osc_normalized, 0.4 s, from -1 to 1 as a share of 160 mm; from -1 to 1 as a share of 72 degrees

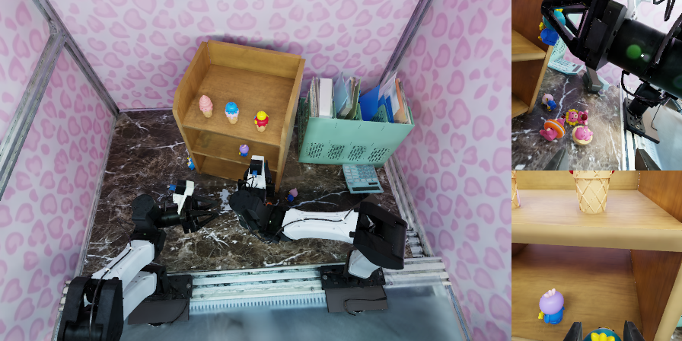R 295 -30 255, 98 -20 -6, -20 -98 2, 29. L 185 114 199, 12 -99 -2, -88 -11 46, 47. Camera -110 2 972, 47 -2 -88, -6 -100 -1

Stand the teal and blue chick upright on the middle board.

[0.300, -0.066, -0.090, 0.007, -0.010, -0.005, 1.00, 0.000, 0.000, 0.000, 0.000, 0.000, 0.000, -0.03]
